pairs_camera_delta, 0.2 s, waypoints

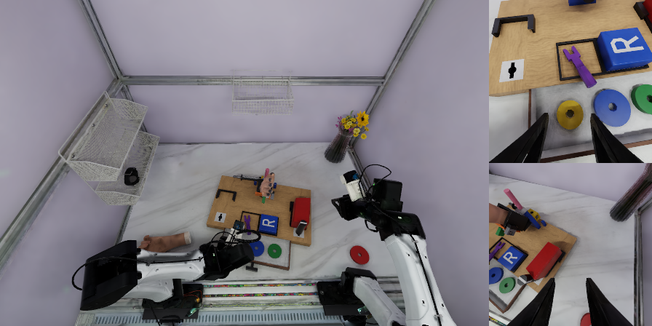R 339 131 758, -25 -8 97, 94 -25 22, 41. L -30 308 822, 22 -3 98, 94 28 -20, 59. Camera 883, 1 -63 -77

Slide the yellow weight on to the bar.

R: position x=+0 y=+0 z=+0 rotation rx=+0.0 ry=-0.1 rz=-0.1 grip=+1 | L: position x=+2 y=+10 z=+13 rotation rx=-1.2 ry=+1.1 rz=+1.3 grip=-1
